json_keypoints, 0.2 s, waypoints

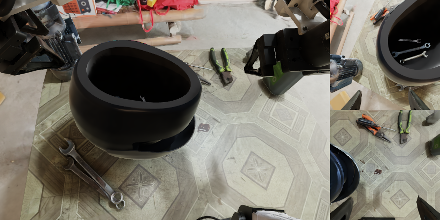R 273 -279 302, 45 0 -89, -1 -100 -1, 92. L 341 120 319, 36 -45 -82, -91 -37 -20, 65. Camera 57 -2 552, 50 -18 -85, -18 -98 10
{"right": {"points": [219.0, -279.1, 408.7, 273.6, -222.8, 302.1, 272.5, -334.6, 301.1]}, "left": {"points": [297.1, 174.0, 416.4, 302.3, 104.3, 310.1, 379.3, 135.8, 327.0]}}

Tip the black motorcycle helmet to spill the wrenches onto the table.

{"left": {"points": [319.1, 137.3, 423.3, 314.8, 65.8, 318.2, 392.9, 65.8, 348.4]}}
